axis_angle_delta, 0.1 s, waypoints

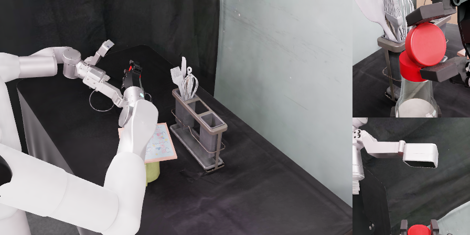R 494 209 230, 40 92 2, 45 -21 87, 30. L 513 206 119, 57 -78 -26, -81 -59 0, 45. Camera 0 -828 931, 43 66 -61, 85 -53 1

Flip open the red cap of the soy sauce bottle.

right position: -0.5 0.1 -0.4; rotation: -0.42 -0.91 0.00 14.1; gripper: 1.9
left position: 0.0 0.0 0.0; rotation: -0.07 -0.04 1.00 0.8; gripper: 2.5
